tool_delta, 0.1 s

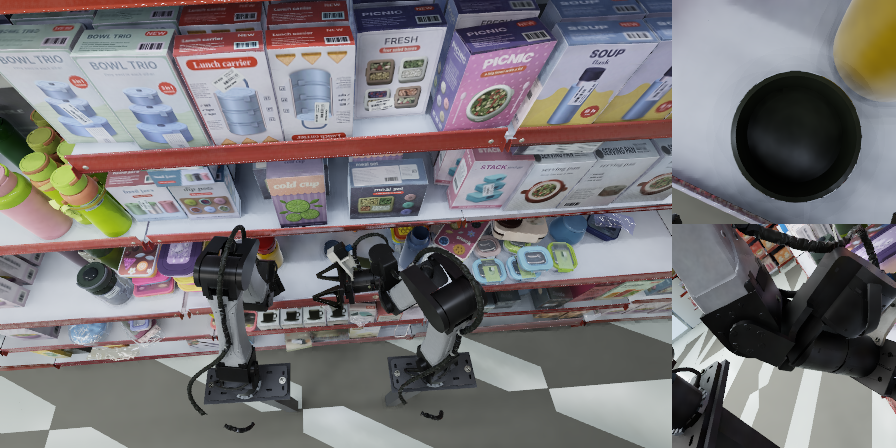R -59 887 327, -99 16 -6, 4 55 83, 92. L -264 1098 399, -26 86 44, 87 2 49, 93. Camera 1181, -2 87 50, 100 2 0

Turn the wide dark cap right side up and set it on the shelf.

R498501499500499502501 L503509522503509493501
